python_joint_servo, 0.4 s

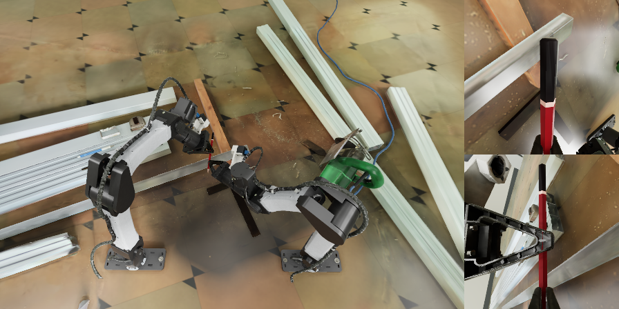R joints 51 94 38 42 5 70, 301 46 148, 68 69 -24, 10 -41 -90, 6. L joints -24 106 91 -54 30 -22, 351 52 154, 7 -57 -82, -15 -82 56, 7. Camera -156 -33 932, 53 1 -85, 1 -100 0
right.servo_j([0.887, 1.646, 0.658, 0.738, 0.089, 1.226])
right.gripper.move(0.006)
left.servo_j([-0.418, 1.857, 1.583, -0.951, 0.519, -0.386])
left.gripper.move(0.007)

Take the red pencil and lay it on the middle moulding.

right.servo_j([0.887, 1.610, 0.646, 0.713, 0.094, 1.225])
right.gripper.move(0.034)
left.servo_j([-0.421, 1.861, 1.594, -0.961, 0.511, -0.384])
left.gripper.move(0.000)
